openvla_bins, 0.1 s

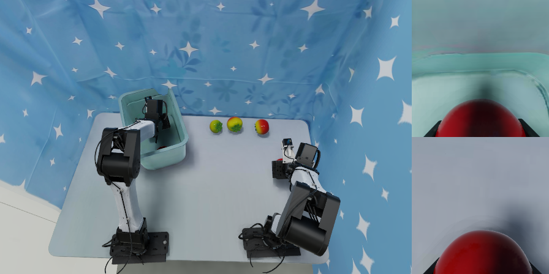R 309 122 957, 0 1 100, 100 -5 0, 68. L -224 -68 1077, -16 -13 98, 96 -26 12, 67. Camera 915, -2 -52 -85

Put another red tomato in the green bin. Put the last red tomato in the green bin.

128 128 128 128 128 128 167 128 128 128 128 128 128 165
